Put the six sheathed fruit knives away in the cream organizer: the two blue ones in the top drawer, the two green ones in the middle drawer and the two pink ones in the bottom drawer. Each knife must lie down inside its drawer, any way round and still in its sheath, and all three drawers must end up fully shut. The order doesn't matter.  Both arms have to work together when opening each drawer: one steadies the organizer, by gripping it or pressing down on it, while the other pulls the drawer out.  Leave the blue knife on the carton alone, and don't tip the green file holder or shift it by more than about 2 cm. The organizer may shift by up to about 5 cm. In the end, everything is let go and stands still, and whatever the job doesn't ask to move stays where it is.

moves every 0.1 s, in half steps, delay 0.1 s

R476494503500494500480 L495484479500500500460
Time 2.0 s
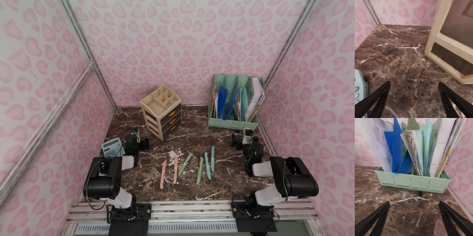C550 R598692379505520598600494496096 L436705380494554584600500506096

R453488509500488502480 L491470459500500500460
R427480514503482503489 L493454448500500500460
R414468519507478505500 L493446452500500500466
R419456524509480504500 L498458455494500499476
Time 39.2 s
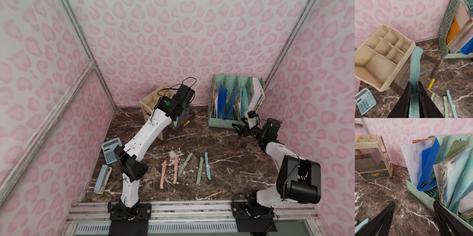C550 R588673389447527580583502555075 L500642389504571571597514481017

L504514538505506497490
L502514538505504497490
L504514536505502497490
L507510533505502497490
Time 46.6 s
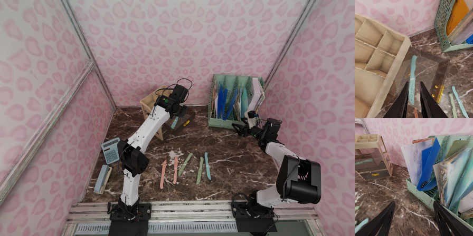C550 R588673389447527580583502555075 L501655394513579561593511466023

L529478430503488493500
L525488427501484494500
L525494419499484496500
L529504420499482494500
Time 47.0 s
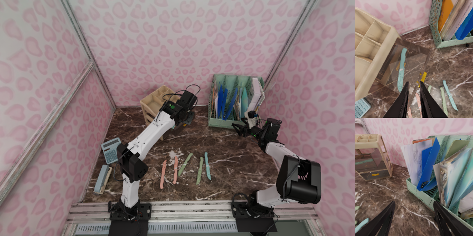C550 R588673389447527580583502555075 L509655383512579560594510467023

L530514426499482494500
L526524431497480495500
L524534443497478495500
L526540451499478494500
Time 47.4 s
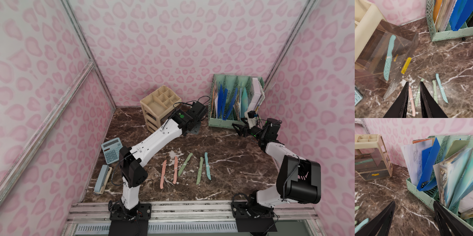C550 R588673389447527580583502555075 L516660371510581557595509471023

L525546457499478494500
L529552463498478492500
L536556467498478492500
L539566471498478492500
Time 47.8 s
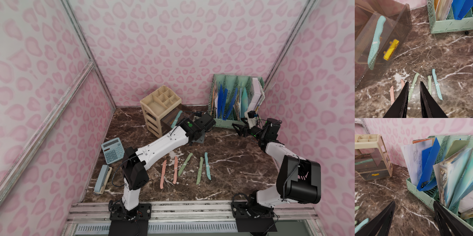C550 R588673389447527580583502555075 L521669363507584554597507477023

L541576472497480495500
L539582471495480495500
L539578473497480495500
L541576472497480495500
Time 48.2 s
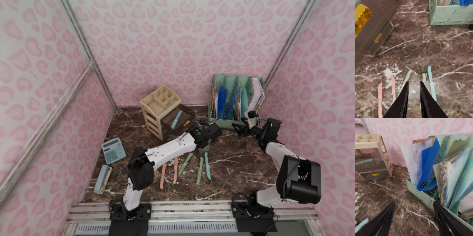C550 R588673389447527580583502555075 L527680357505586551598505483023

L541576470497482495500
L540578468497482497500
L538580467495482497500
L538580467495480497500
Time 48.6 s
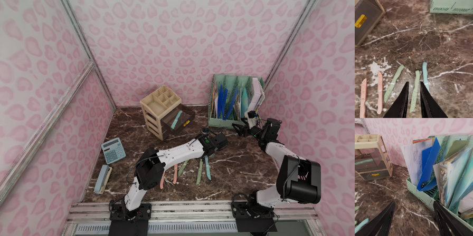C550 R588673389447527580583502555075 L534692352503588548599503489023

L534576470495482497500
L524554478497484497500
L523540483499486496500
L521532485499488496500
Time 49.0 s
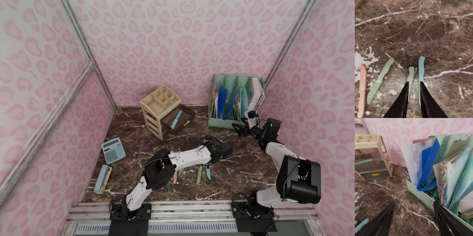C550 R588673389447527580583502555075 L539704347499589545600503496023

L523532483499490496500
L523530483499492496500
L519524485499492496500
L518518488499494496500
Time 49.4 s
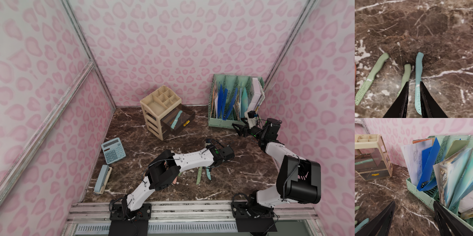C550 R588673389447527580583502555075 L541709345499590544600502499023

L516516490499494496500
L514514489
L514516489498496498500
L514516489
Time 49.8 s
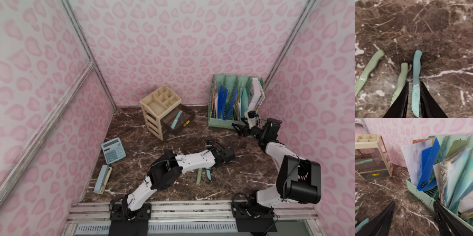C550 R588673389447527580583502555075 L542711344499590544600501501023

L512512491
L506508490
L505504493
L505502493
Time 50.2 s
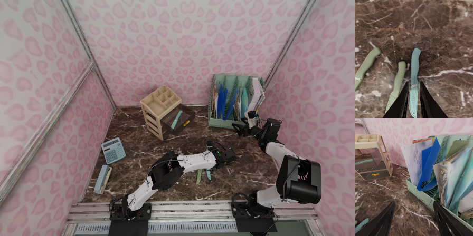C550 R588673389447527580583502555075 L544712344499590543600500502023

L505502493
L505502493
L503502495
L500504498
hold
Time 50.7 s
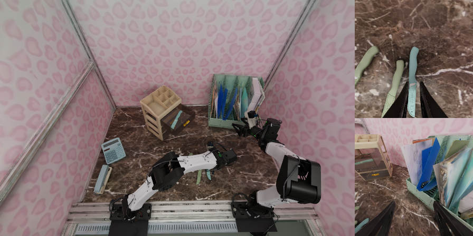C550 R588673389447527580583502555075 L545712343500590543600499502023

hold
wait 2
L496512501500502502508
L494520501500504502508
L492522502500504502505
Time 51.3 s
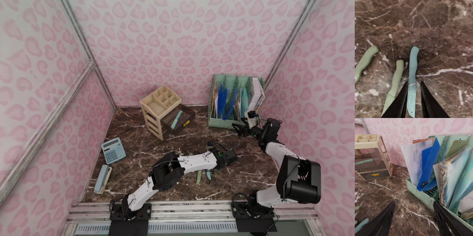C550 R588673389447527580583502555075 L545713343500590543600499502028

L491528504
L493526506
L495522507
L493524506
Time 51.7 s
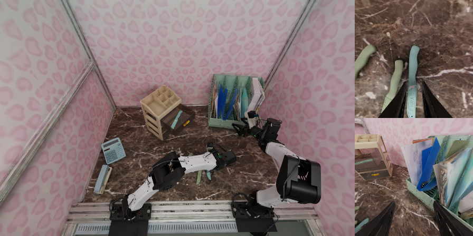C550 R588673389447527580583502555075 L545715343500590543600499502031

L492526508
L490524508
L492518510
L494512510
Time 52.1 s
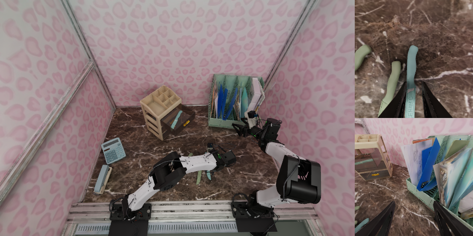C550 R588673389447527580583502555075 L545717343500590544600499501031

L494508508
L495504507
L497500507
L498498509
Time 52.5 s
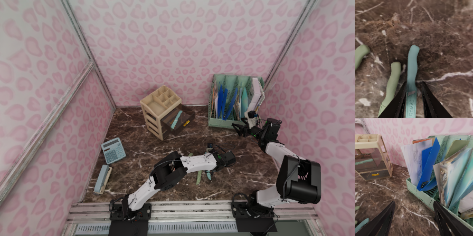C550 R588673389447527580583502555075 L545718344499590543600500501031

L500498508
L500498508
L499498506
L501500504
hold
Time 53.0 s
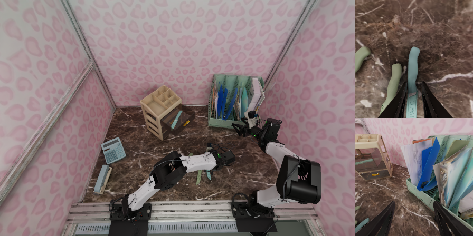C550 R588673389447527580583502555075 L544718344499590543600501501031

hold
hold
L500500500500500500468
L500500500500500498468
